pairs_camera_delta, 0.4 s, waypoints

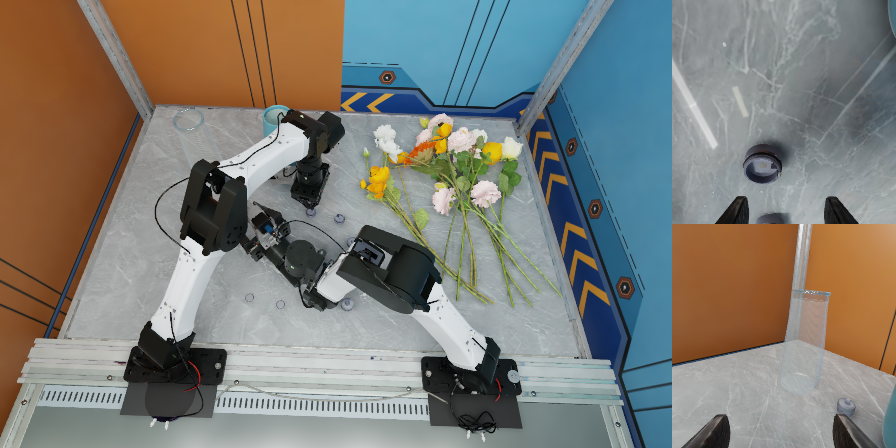R -197 -19 831, -69 -69 21, 72 -64 27, 59. L -60 -64 952, 0 48 88, 28 -84 46, 43. Camera 837, 2 -51 -86

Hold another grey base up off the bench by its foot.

R: rotation rx=-0.3 ry=+0.3 rz=+0.2 grip=+1 | L: position x=-4 y=+7 z=-6 rotation rx=-1.5 ry=-1.0 rz=+0.3 grip=+1
